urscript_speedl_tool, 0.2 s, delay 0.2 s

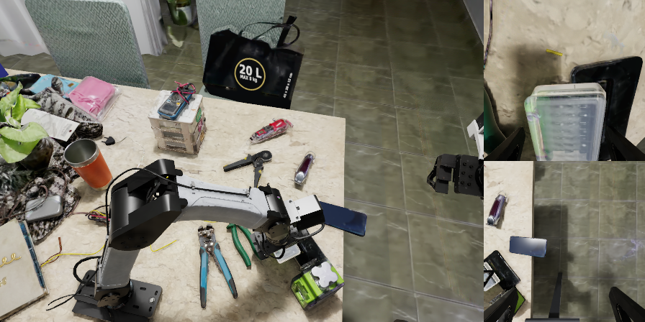R 412 474 302, 8 89 45, 98 1 -20, 95. L 103 748 294, 18 97 15, 90 -22 37, 83. Camera 778, 0 80 60, 100 0 0

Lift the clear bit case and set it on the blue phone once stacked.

speedl(in_tool([0.000, 0.000, 0.000, 0.00, 0.00, 0.00]), a=5) # right
rq_move(0) # right
speedl(in_tool([0.000, 0.000, 0.000, 0.00, 0.00, 0.00]), a=5) # left
rq_move(29) # left
